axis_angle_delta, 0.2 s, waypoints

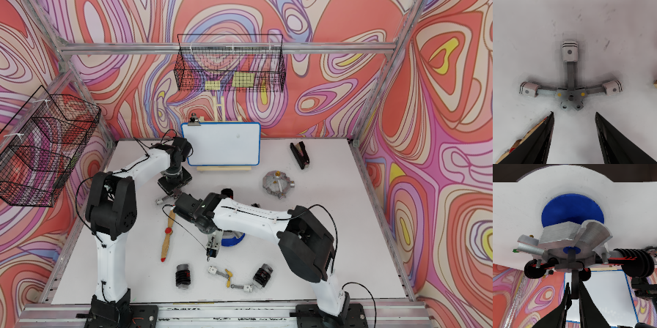R 282 15 121, 55 -15 -82, 24 97 -1, 10. L 436 211 55, 15 15 -98, 72 -69 0, 55. Camera -124 -58 881, 64 0 -77, -1 -100 0

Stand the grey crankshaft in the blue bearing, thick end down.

right position: -0.2 0.0 0.1; rotation: 0.08 -0.77 0.63 0.6; gripper: 0.0
left position: 0.0 0.0 0.0; rotation: -0.96 0.24 0.14 0.1; gripper: 5.4
